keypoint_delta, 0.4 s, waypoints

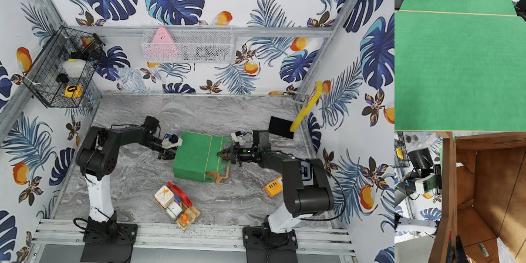R 87 784 412, -94 31 16, 30 95 -6, 3. L -88 849 452, 86 48 -15, -16 -3 -99, 41. Camera 903, -1 83 56, 100 1 0

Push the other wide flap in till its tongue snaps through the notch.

R498503500503508500500500500 L482498503500496500502495490
